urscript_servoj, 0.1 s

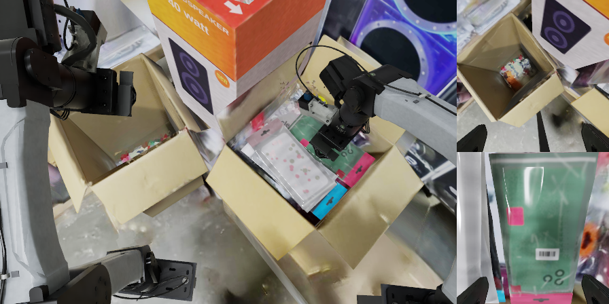R joints 32 120 95 -61 -2 -22, 350 -88 484, 4 6 -100, 81 -59 0, 92. L joints 14 78 99 -83 7 12, 280 359 737, 48 0 -88, 0 -100 0, 92. Camera -3 101 1200, 39 7 -92, 11 -99 -3
servoj([0.5547, 2.0969, 1.6533, -1.0649, -0.0264, -0.3845]) # right
rq_move(2) # right
servoj([0.2402, 1.3553, 1.7207, -1.4512, 0.1171, 0.2123]) # left
rq_move(0) # left

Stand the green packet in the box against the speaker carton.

servoj([0.5314, 2.1338, 1.6465, -1.0275, -0.0313, -0.4104]) # right
rq_move(0) # right
